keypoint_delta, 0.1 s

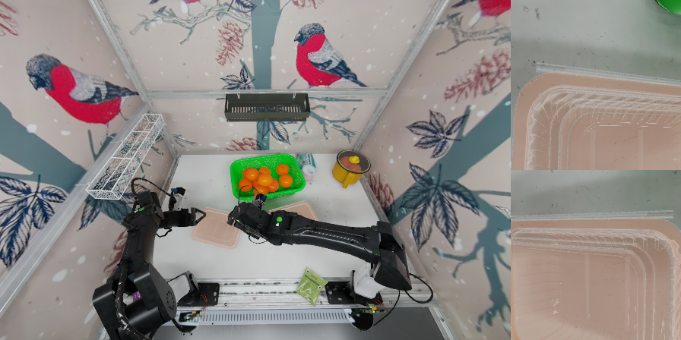R -65 634 269, -50 74 45, 76 63 -19, 92. L -261 670 311, 49 74 46, 87 -46 -19, 91. Camera 804, -1 77 64, 100 1 0

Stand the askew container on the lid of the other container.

R491525502492496495497503493 L500507499508492497503502500
